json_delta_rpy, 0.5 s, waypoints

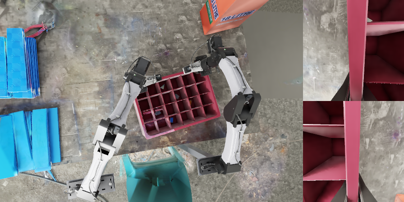R 497 -279 84, -2 25 -97, 99 16 2, 13. L 451 22 81, 5 -20 -98, -99 -14 -2, 13. Camera 301 108 1053, 6 -13 -99, -13 -98 13

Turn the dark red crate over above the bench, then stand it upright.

{"right": {"position": {"x": 2.5, "y": 8.0, "z": 106.8}, "rotation": {"roll": 1.3, "pitch": -4.7, "yaw": -1.0}, "grip": 0.00}, "left": {"position": {"x": 17.9, "y": 2.5, "z": 110.5}, "rotation": {"roll": -2.3, "pitch": -7.7, "yaw": -0.3}, "grip": 0.00}}
